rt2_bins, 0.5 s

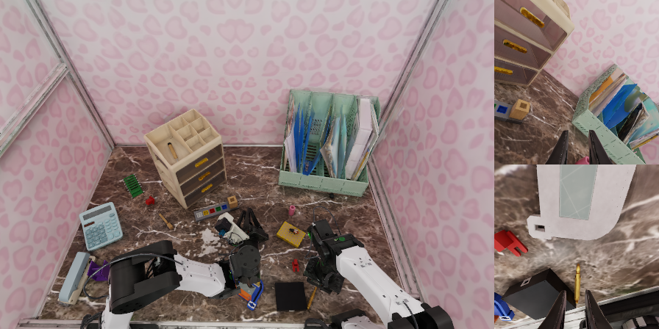R 138 -254 56, -5 5 -100, -48 -88 -2, 23. L 300 -44 184, 100 5 0, 3 -74 67, 22. Camera -103 -57 912, 63 2 -77, 1 -100 -1

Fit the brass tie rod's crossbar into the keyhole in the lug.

0 125 128 110 126 130 126 194 128 128 128 128 128 128 195
